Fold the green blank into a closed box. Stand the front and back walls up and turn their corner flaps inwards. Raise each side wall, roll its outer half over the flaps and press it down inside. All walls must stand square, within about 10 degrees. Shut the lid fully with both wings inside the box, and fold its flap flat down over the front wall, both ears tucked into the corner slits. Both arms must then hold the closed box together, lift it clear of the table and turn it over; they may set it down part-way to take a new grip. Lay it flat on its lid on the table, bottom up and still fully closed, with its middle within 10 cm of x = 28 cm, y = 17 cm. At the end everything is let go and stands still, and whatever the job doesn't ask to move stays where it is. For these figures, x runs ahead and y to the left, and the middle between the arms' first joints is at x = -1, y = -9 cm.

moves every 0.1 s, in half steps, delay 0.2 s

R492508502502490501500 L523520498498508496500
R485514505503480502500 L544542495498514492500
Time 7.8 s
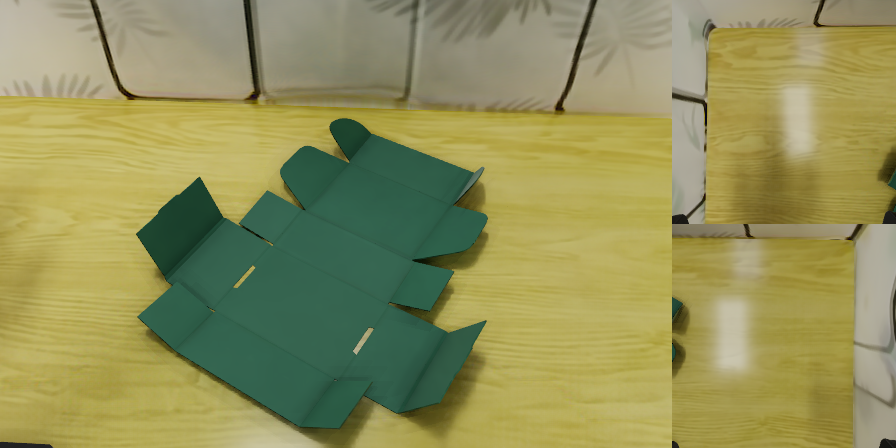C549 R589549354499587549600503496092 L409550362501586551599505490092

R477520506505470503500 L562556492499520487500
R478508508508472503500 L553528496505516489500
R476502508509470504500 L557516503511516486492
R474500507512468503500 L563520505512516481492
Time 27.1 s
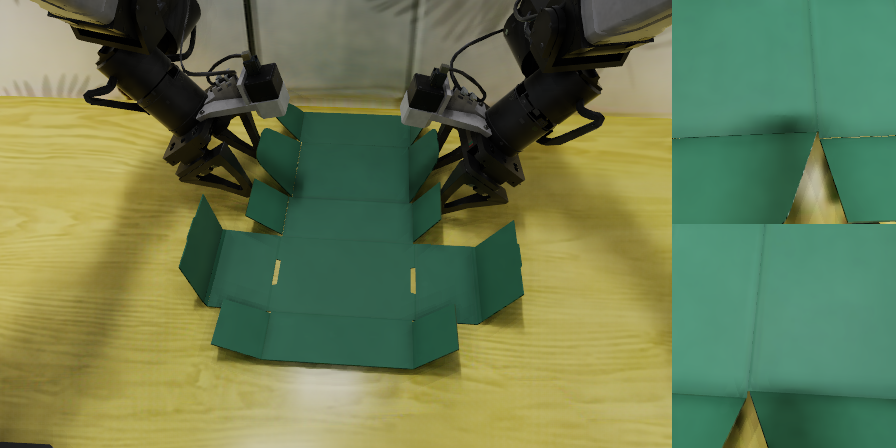C549 R526622378434575496499505600070 L480623383565576492484503401063

R444464502499486531500 L557470489492516469500
R437470502501490536500 L566476490492512464500
R471446500503498528500 L530452493496504473500
R508424503505506518500 L493428500502496482500
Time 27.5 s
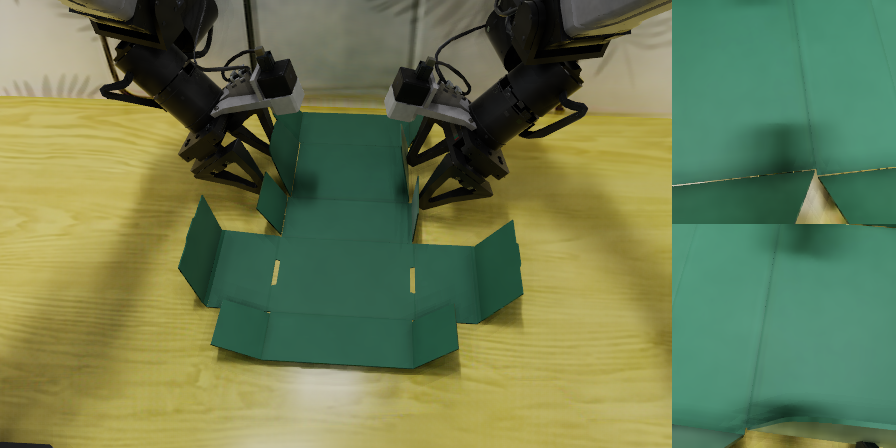C549 R519622377429569489492508599070 L486624380570570483478499403063

R540406500506512509500 L462408504505488492500
R558386499508516503500 L442390501508486495500
R551390473509514501484 L447394475508486498490
R537410443508510498483 L459418442506490502490
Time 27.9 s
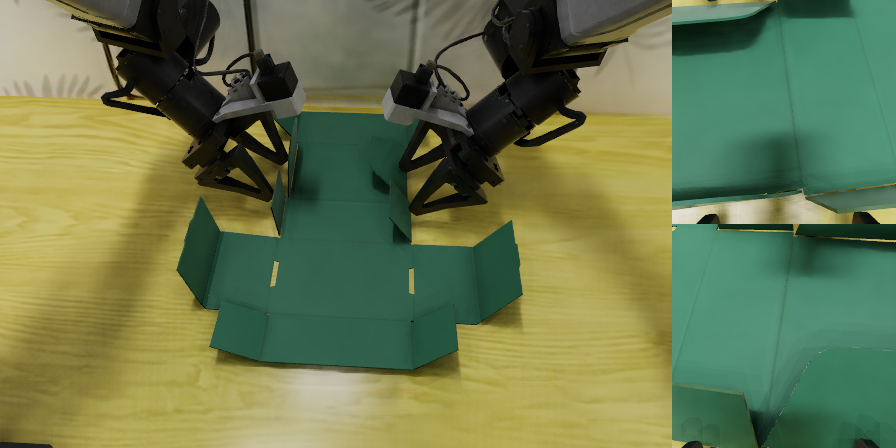C549 R523616376427568492496507600066 L482618380572569487482501402061

R522438421505508496492 L470446421501494503494
R518450421505508496485 L476456423502496504485
R513450428509506497485 L481456426508496503485
R508448439513506499492 L485454431511496502492
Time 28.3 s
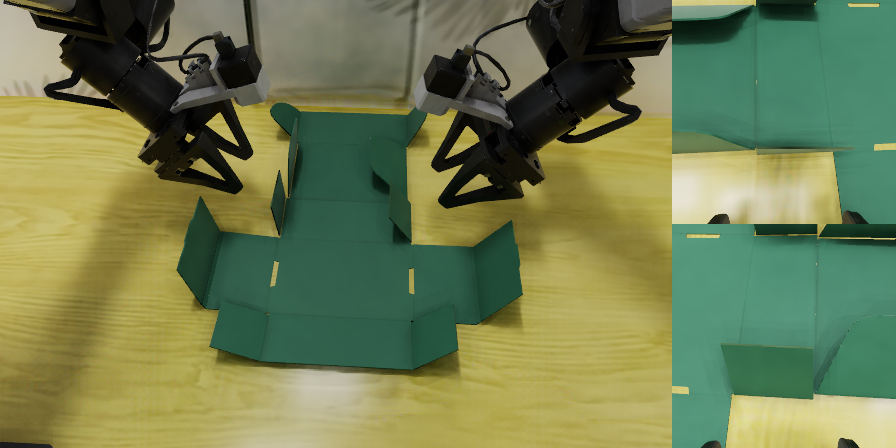C549 R528612364429570493500510599047 L476615369570571488486498401047

R507448441516506498485 L487452435514496500485
R508450439514506497485 L485454438514494500485
R508454439514506497493 L484458440512494500492
R508454436514506497485 L485460438512494500485
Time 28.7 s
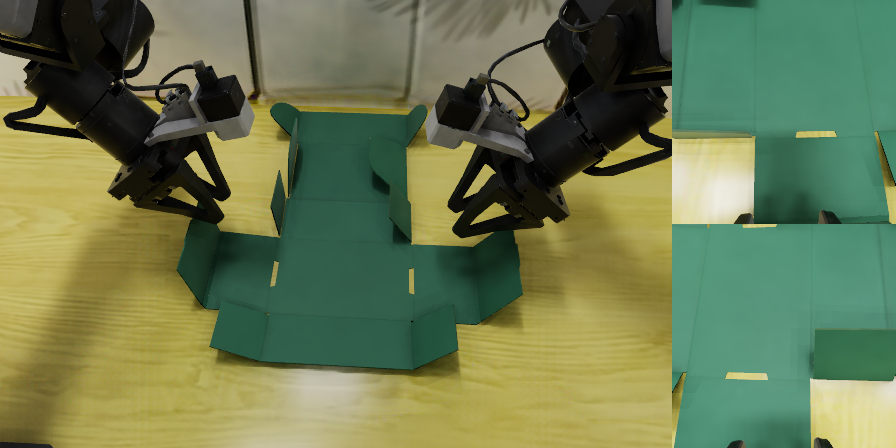C549 R530610349432573494503510599025 L472612353567574490488497401025

R508458432511506498485 L485462435512494500485
R509460434511506498493 L486466434511496502493
R513488442510506499500 L481490445510496499500
R520516446507506500500 L478516453508496498500
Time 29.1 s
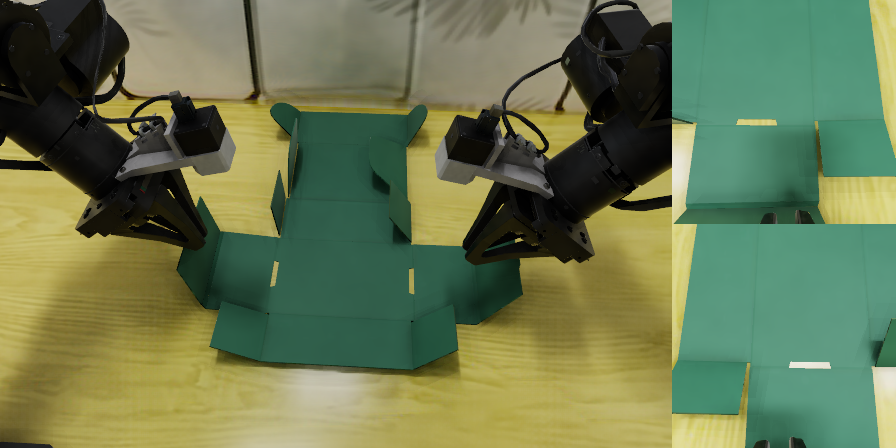C549 R531607337434575498504507600010 L469610341565576493489499401010

R518524461506504502500 L479526465506498499500
R515522476509502504490 L484524478510498495490
R511514490517502506490 L489516491515500491490
R511512490519502507500 L490516489517500492500
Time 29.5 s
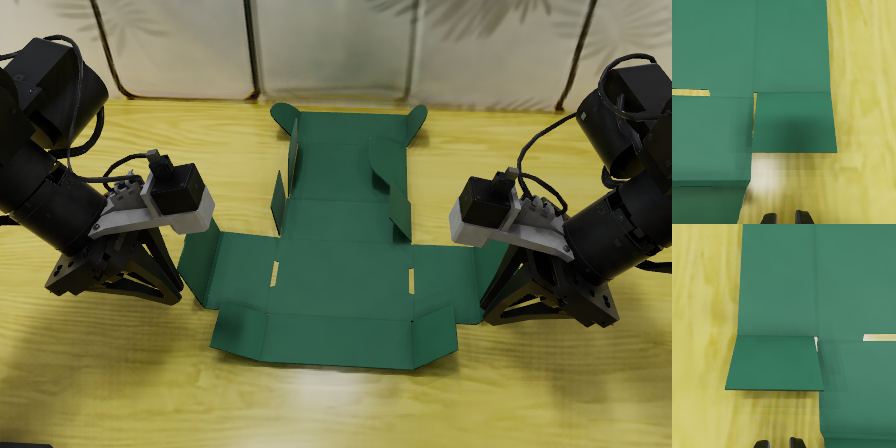C549 R534616326436577494506513599000 L465618331563577489490494401000

R507502500520500506500 L496504500517500492500
R499496516522500507500 L503500514518500490500
R494496527522500507500 L509498523518500490500
R494494527520500506500 L508496524515500491500
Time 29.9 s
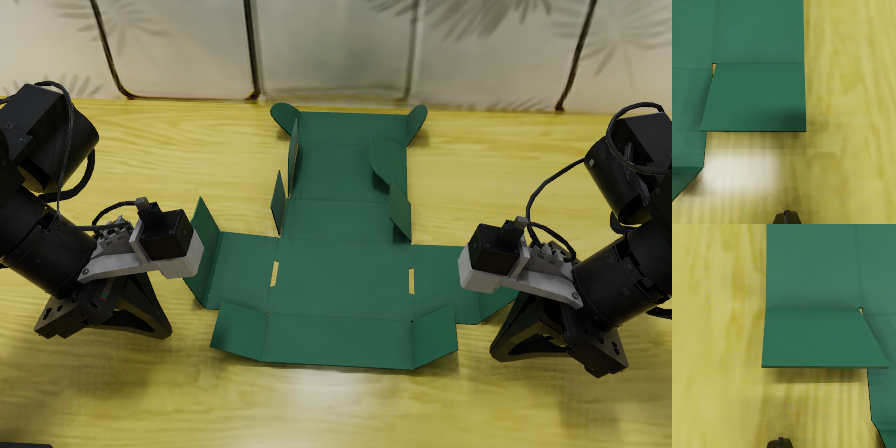C549 R536621322436577494506513599000 L463623327563577490490495401000

R494496525517500506500 L509498523513500491500
R495498523516500505500 L509500520512500493500
R494502520513500506500 L509502515509500494500
R494496520511500505500 L509498515509500494500
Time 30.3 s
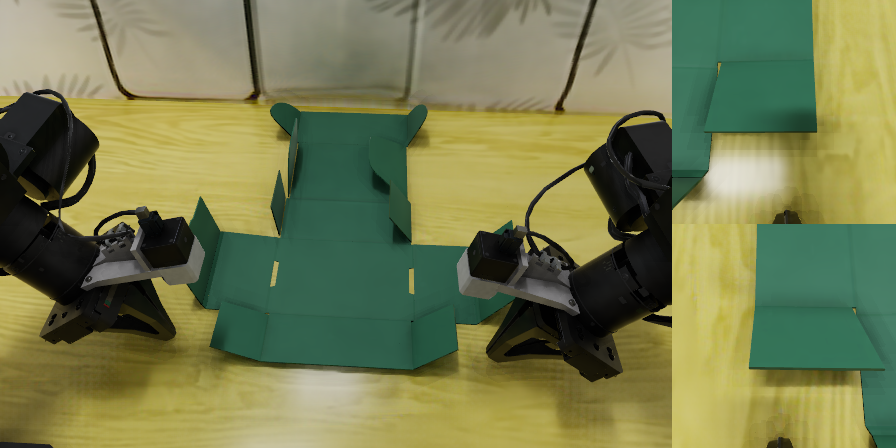C549 R535623322435576497506510599000 L463625328564577492490498401000

R493494522511500505500 L508498517509500494500
R493494522513500506500 L509500515509500494500
R493498519511500505500 L509502515509500494500
R494496517511500505500 L510496514509500494500
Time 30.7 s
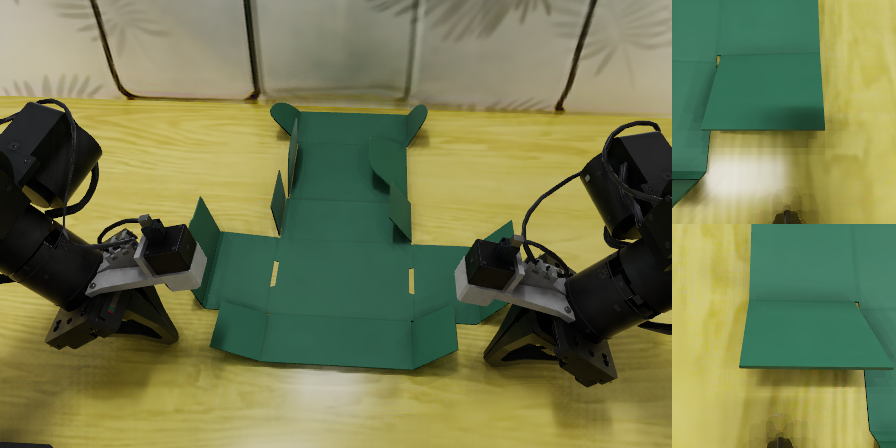C549 R535625323435576497506509599000 L464628328564577493491498400000

R495492516509500504500 L507494512508500495500
R497492512508500503500 L505494508
R498492511507500500500 L503494507
R498492511507500500500 L503494507
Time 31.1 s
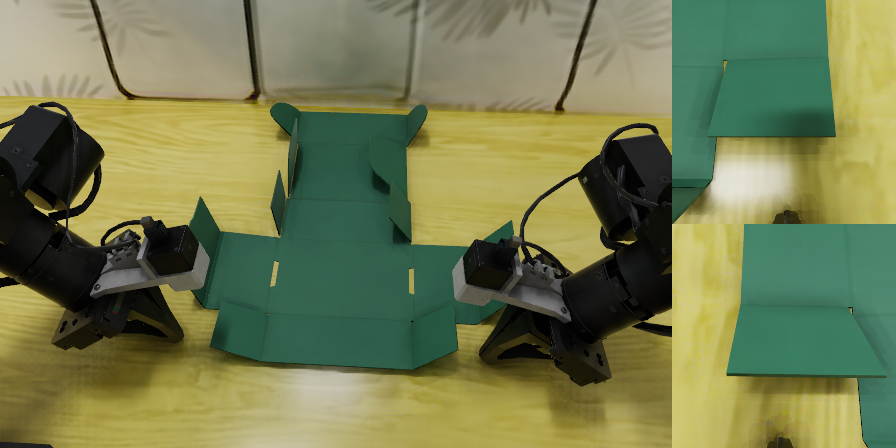C549 R535625324434575498506508600000 L464628329565575494491500400000

R498492511507500500500 L503494507
R501492510506502502500 L501494506
R501492510 L501496506
R501492510 L501496506
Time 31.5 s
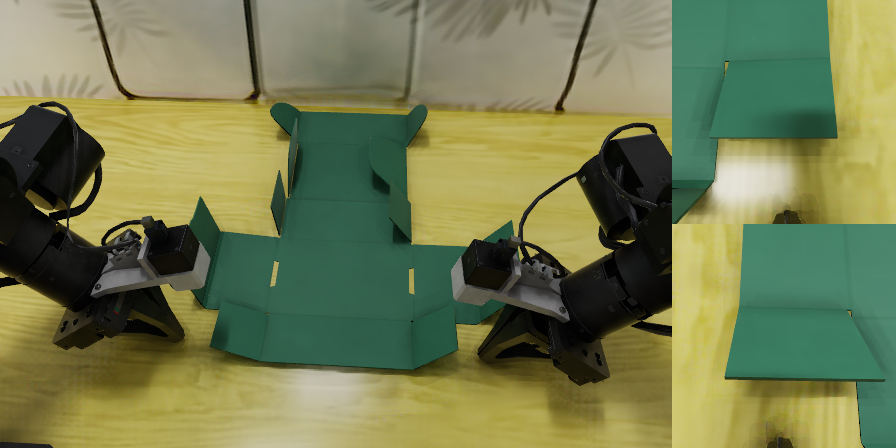C549 R534625324434575498506507600000 L465628329565575494491500400000

R502492508 L501496506
R500492507 L500496504
R498494506 L501496503
R498494503 L501496503
R499496502 L501496503
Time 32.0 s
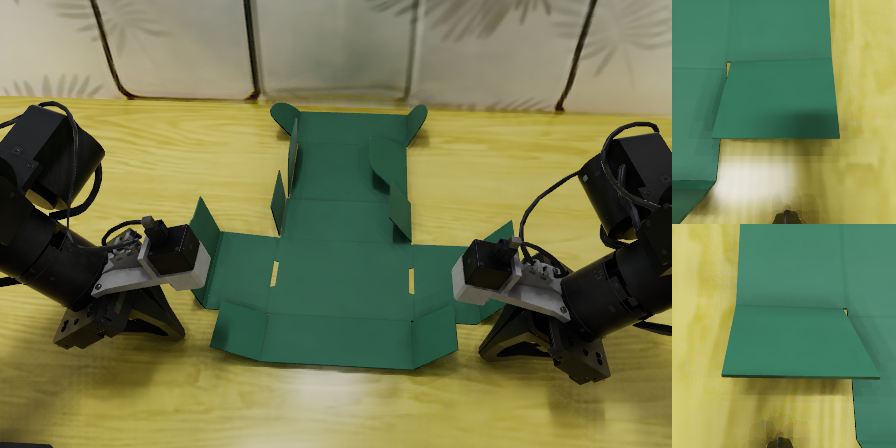C549 R535625324434575500506505600000 L465628329566575495491501400000

R497496501 L501496503
R497496501 L501496503
L502496501
hold
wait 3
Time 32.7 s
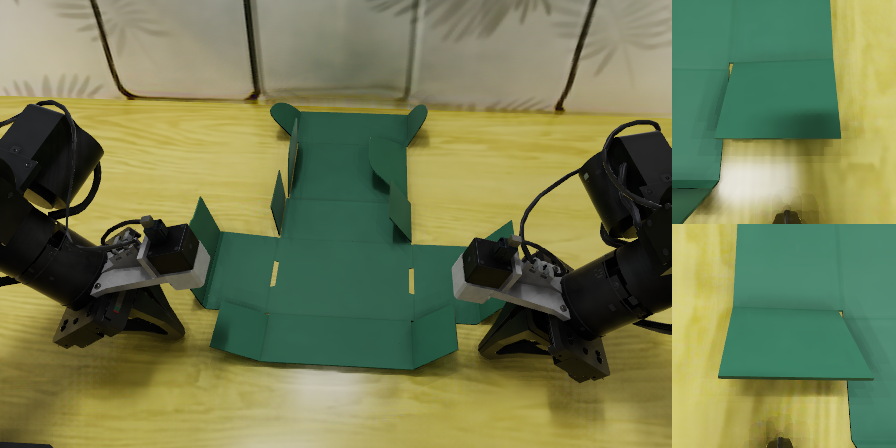C549 R534625324434575501506504600000 L465627330566575496491502400000

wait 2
R486496500 L517498499
R473494502 L532498499
R463494505 L545498500
R461492508 L548500507
R469484515 L541492514500492500500
R477476521504504498500 L534484517499490502500
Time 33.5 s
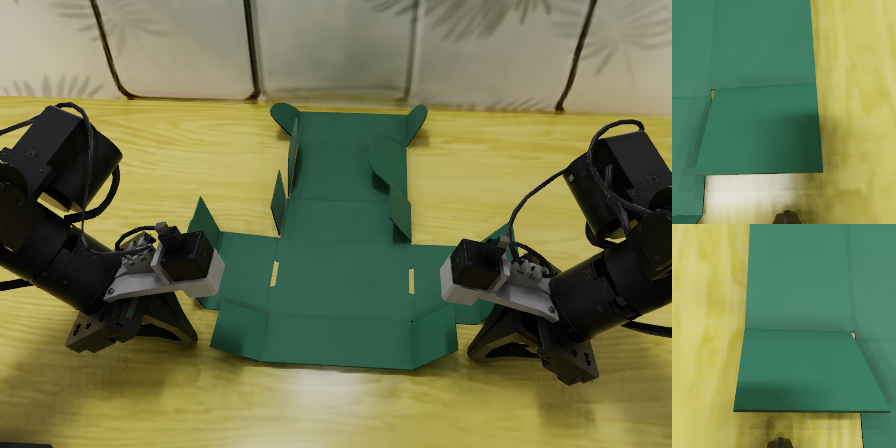C549 R530624323433574498505507600000 L471627327566575493486502401000

R482468524507504497500 L532470521499490502500
R486462522508504495500 L535460520502492501500
R481468514504504498500 L536458514499492497500
R477474506500502500500 L536462507497492493500
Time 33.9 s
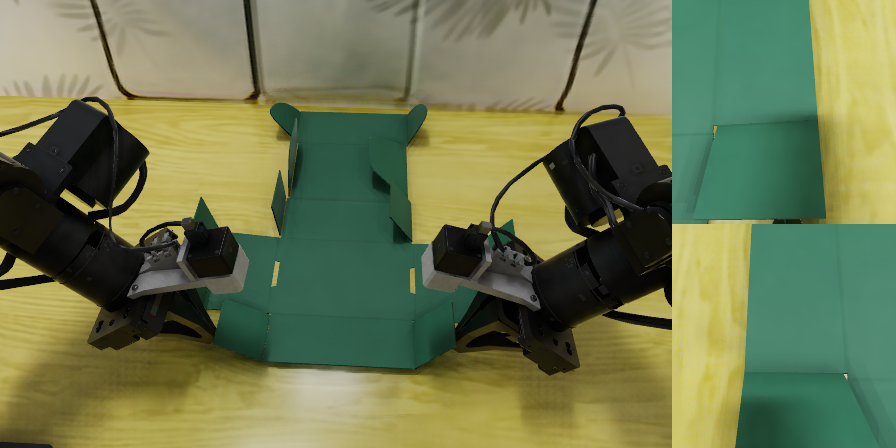C549 R526619325431573500505504600000 L475624329566575494487503401000

R470484507498502506500 L538474503495492490500
R463486509502502511500 L543480504495494485500
R452494512503502518500 L555486507496494476500
R441500514504502527500 L567494510498496470500
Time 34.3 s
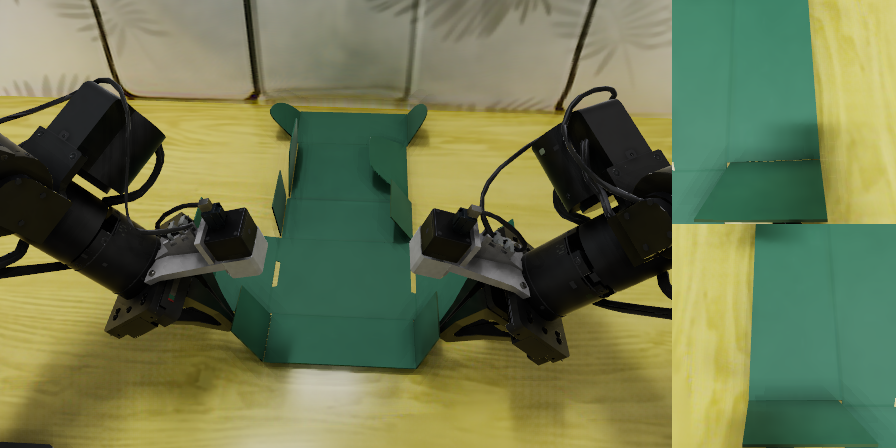C549 R523617324430571500506506600000 L479620328568573494489502401000

R477488509502502516500 L531482508496496481500
R516468508502502501500 L488462507496498495500
R546444510503500492500 L459440512498498503500
R561434508503498485500 L443430511498500511500
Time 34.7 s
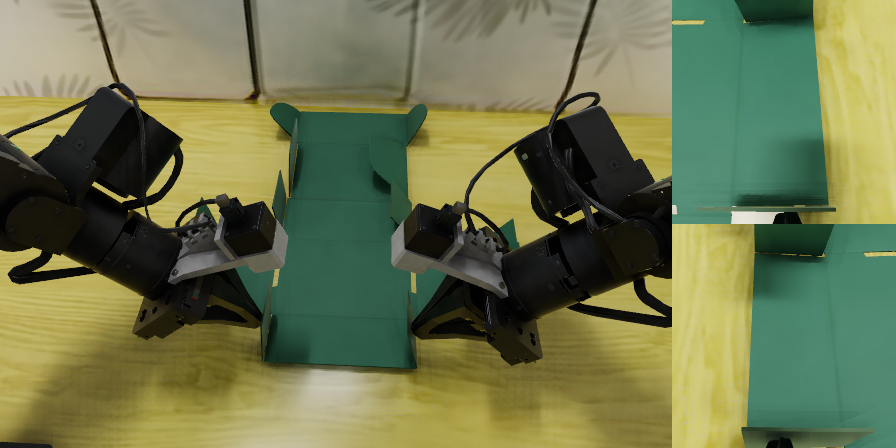C549 R520614326425566502507506600000 L483617330573568496491504400000

R563442502497508482500 L453448506494488513514
R561454490491518480500 L462474497487476513510
R561460490489528481500 L471490498484464514514
R564458501490536479500 L472492513485452516506
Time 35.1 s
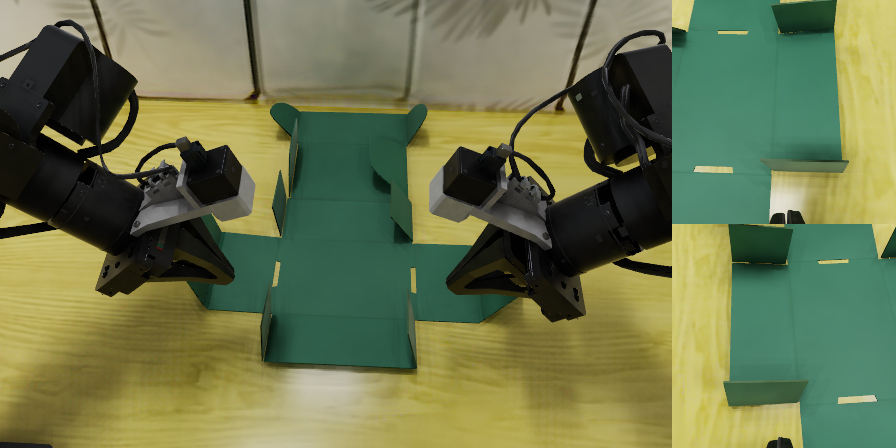C549 R528602328428568508514503599000 L477608333572570502498506400012

R566454509489544476500 L473492520486446515513
R566454512489546476500 L475490524486442515510
R550472508490534482500 L481494521491456511505
R536492504491522485500 L482492524491454511510
